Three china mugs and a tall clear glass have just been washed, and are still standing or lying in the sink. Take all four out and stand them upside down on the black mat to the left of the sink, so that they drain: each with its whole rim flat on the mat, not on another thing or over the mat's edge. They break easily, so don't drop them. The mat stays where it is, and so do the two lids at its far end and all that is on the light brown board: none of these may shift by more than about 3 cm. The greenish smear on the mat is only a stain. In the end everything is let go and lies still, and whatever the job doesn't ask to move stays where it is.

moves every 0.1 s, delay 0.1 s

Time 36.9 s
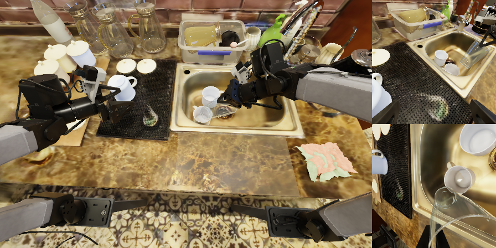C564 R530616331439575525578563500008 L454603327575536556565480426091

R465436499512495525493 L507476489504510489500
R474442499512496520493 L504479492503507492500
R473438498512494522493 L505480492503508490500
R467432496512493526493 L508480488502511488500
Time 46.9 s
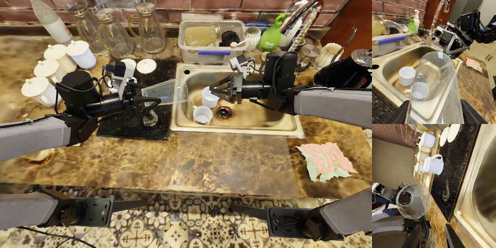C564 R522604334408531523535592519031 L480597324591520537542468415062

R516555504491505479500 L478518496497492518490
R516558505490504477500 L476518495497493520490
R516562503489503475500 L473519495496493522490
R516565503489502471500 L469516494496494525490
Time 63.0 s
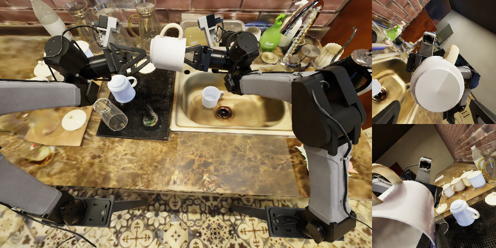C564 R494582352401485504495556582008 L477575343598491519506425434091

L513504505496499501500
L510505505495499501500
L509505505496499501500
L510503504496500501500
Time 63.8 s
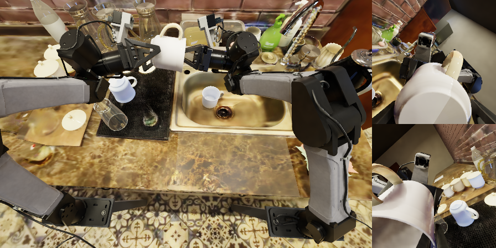C564 R494582352401485505495556583008 L486574344598491518506425434091

L508503502
L505502501
L503502501
L501502500
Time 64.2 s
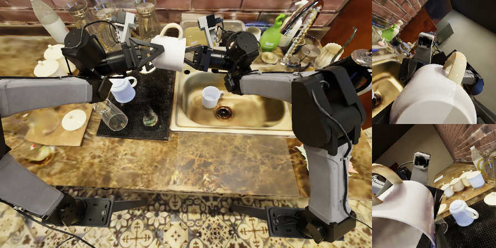C564 R493583352401485505495556582008 L488574345598492519506424435091

hold
hold
hold
L501501499499502500460
L501501499499502500460
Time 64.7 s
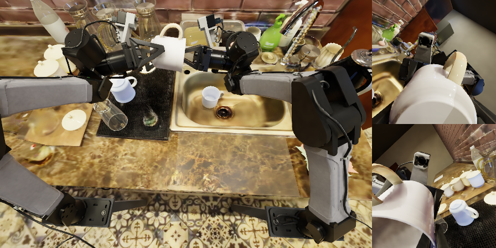C564 R493583352401485505496557582008 L488575345598492520507423436086

L501499498500502500460
L501499497500502500460
L501499498500502500460
R500499498500499500525 L501499498
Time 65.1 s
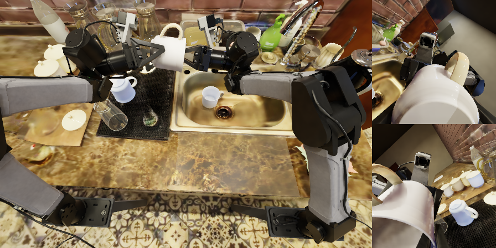C564 R493583353401485505496557582008 L488575346598492519507423436086

R500499499500499500525 L501499498
R500499498500499500520 L500499498
R500499498 L499494498
R500499498 L498491499503500499490
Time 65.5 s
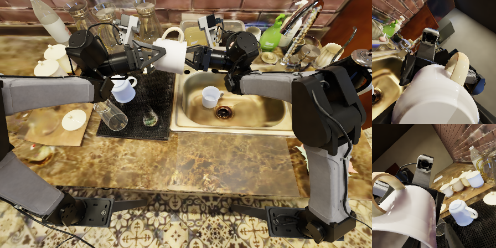C564 R494583353401485505496557582031 L489577345598494518506422438086

R500499498 L498492499503499499490
R505499496502497501500 L498492500503499499490
R510499493503496501500 L498492500503499499490
R518504496505500499500 L498492499503499499490
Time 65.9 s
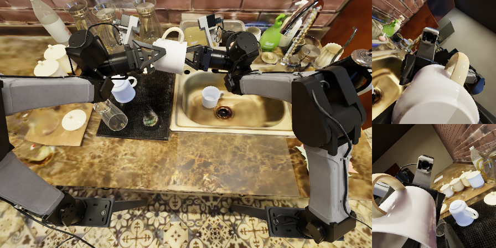C564 R494582352401484505495557582031 L489577345598494517506422438086

R524511500507503497500 L498492499503499499490
R526515505511509494500 L494492498503500499490
R525514510517513491500 L490492497503501499490
R518517507519514488500 L481504501503497503490
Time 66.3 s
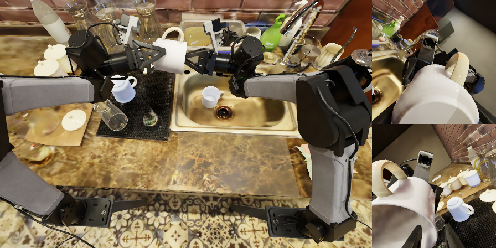C564 R499586351401487508499553585031 L489577345598493517506422437086

R512520506518515485500 L473516506503492507490
R508520506512511487500 L476517506502492507490
R508524506510510486500 L477529505499489510490
R508527505509509485500 L479540504496487513490
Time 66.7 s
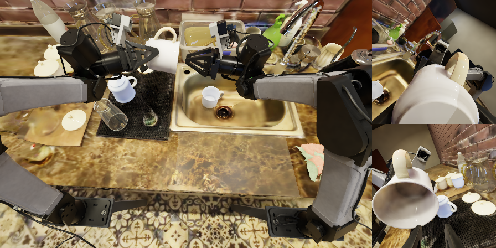C564 R502587352402494517514536592031 L483578347598496521511425434086

R508529503507508484500 L479544504495486514490
R509530502509507481500 L477549506495485518490
R511531501510507479500 L475553508495483522490
R513536499511506476500 L476554506495483525490
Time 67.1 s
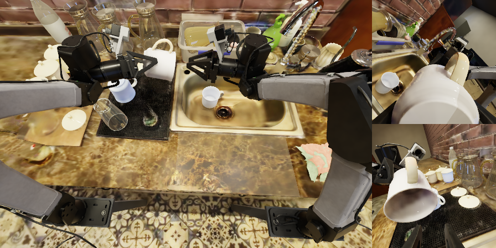C564 R504592352404507526527522594031 L478588348594510532529427439086

R513539498511505474500 L477555503494485527490
R514541498510504472500 L478552501494488529490
R515541497509502472500 L480550499494490530490
R515540496509500471500 L482542499494493531490
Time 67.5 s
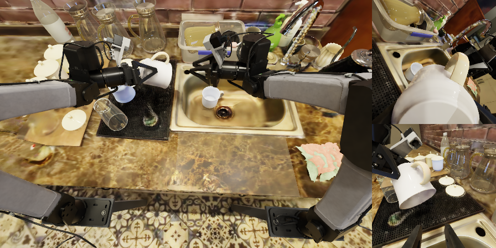C564 R507599353408522533535505594031 L473600350585531543552433447086

R515538496509499471500 L484532500496495530490
R514533496509497471500 L489519502499498529490
R513527497509496472500 L491513503499500529490
R512521499510494473500 L493503509500501529490
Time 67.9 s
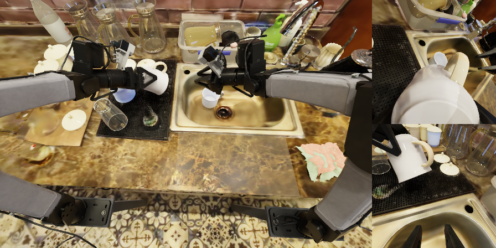C564 R512611352419546537534486593031 L469608353568556548573450453086

R513520499509494473500 L495495514501502528490
R513521499508493473500 L497490517502502526490
R513523498507492473500 L498494517500502525490
R510520497504493479500 L496508507496501520490
